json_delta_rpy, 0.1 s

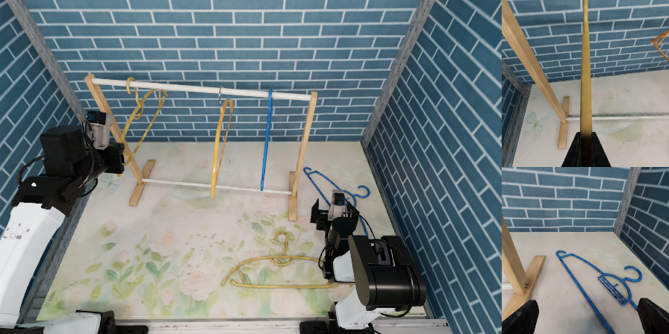R 356 -344 123, 97 -19 -17, -18 -98 10, 92. L 384 269 359, 90 -12 -43, -13 -99 -1, 10. Camera -135 -65 881, 65 -1 -76, -1 -100 1

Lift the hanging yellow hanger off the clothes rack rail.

{"left": {"position": {"x": -1.5, "y": 0.3, "z": 5.7}, "rotation": {"roll": 0.0, "pitch": 0.2, "yaw": 0.0}, "grip": 0.00}}
